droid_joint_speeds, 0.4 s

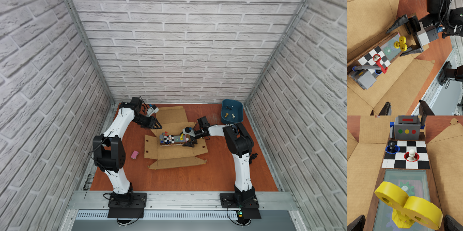R joints 20 127 74 -11 -59 -62, 368 -12 30, -9 89 -45, 99 11 1, 89. L joints -5 103 92 -69 46 13, 349 147 207, 3 -73 -68, -38 -64 67, 28. Camera -124 64 901, 63 -1 -78, 0 -100 1

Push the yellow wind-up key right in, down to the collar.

[0.00, -0.01, -0.01, 0.01, 0.00, 0.00, 0.05, 0.00, -0.01, -0.02, 0.01, 0.00, 0.00, 0.69]
